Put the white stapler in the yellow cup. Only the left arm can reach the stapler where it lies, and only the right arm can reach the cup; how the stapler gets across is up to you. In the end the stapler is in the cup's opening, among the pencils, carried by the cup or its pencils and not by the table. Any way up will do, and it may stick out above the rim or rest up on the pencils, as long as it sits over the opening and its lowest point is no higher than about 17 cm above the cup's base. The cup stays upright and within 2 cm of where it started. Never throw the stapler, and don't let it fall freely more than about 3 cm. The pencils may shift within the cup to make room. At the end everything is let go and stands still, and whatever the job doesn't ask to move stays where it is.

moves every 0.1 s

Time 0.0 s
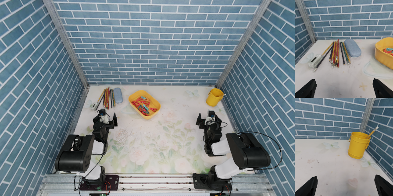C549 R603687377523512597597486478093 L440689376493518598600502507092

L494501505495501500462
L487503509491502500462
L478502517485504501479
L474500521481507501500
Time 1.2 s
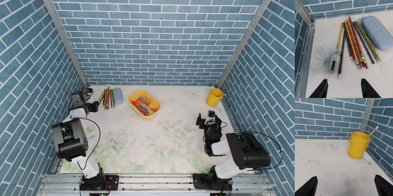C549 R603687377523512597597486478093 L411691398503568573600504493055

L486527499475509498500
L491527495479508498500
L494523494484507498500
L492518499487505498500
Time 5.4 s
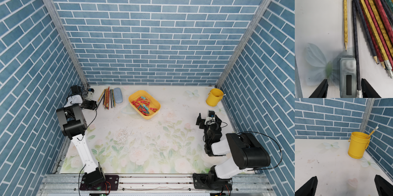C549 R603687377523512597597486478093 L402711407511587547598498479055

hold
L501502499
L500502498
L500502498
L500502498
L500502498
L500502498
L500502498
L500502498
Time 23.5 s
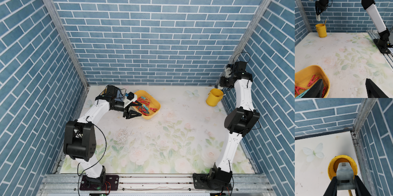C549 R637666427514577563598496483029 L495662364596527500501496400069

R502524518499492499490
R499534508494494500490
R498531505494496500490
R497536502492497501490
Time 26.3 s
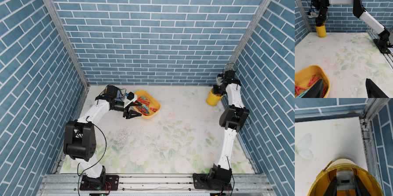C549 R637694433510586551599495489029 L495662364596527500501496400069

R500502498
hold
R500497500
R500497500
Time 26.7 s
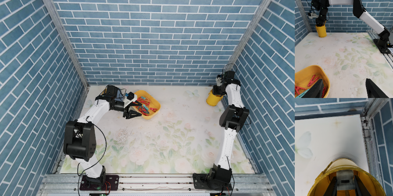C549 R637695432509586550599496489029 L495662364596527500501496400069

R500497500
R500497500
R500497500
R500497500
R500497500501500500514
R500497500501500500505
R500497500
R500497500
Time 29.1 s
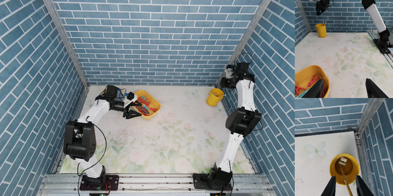C549 R636665425507577563599499490034 L495662364596527500501496400069

R502500501
R502501501
R502501501
hold
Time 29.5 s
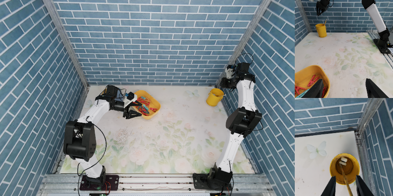C549 R636666425506577563599501489034 L495662364596527500501496400069

R501499502
R501499502
hold
hold
hold
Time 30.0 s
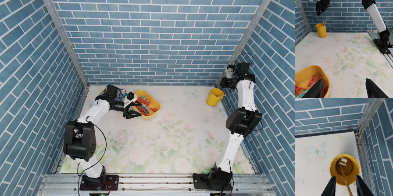C549 R636666425506577564599501489034 L495662364596527500501496400069

hold
hold
hold
hold
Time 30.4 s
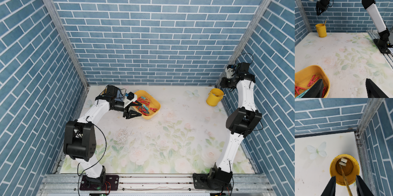C549 R636665425507577564599501489034 L495662364596527500501496400069

hold
hold
hold
hold
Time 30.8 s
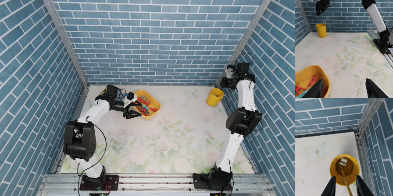C549 R636665425507577564599501489034 L495662364596527500501496400069

hold
hold
hold
hold
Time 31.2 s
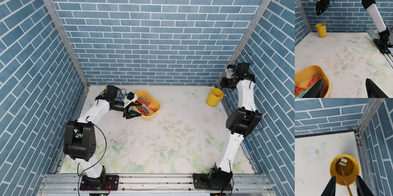C549 R636665425507577564599501489034 L495662364596527500501496400069

done
